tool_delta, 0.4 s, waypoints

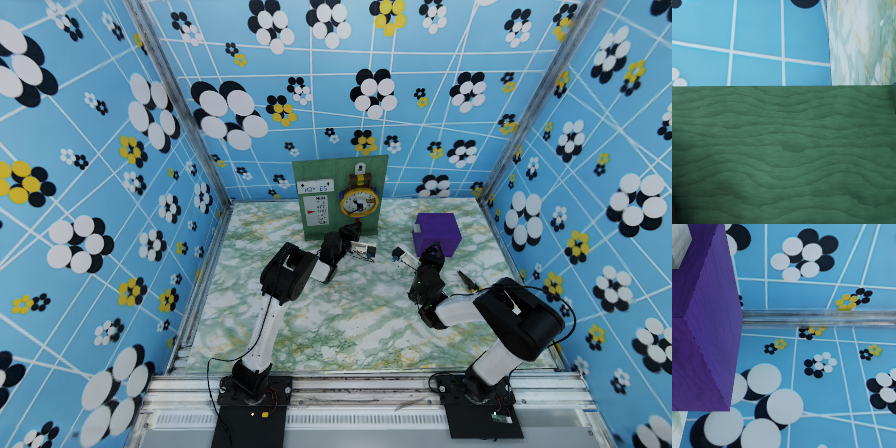R 304 721 493, 46 0 89, 1 -100 0, 28. L 73 805 651, 57 6 82, -2 100 -6, 29. Camera 893, -1 77 64, 100 2 0

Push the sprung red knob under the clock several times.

R500500500500500500501 L501534498491500499499
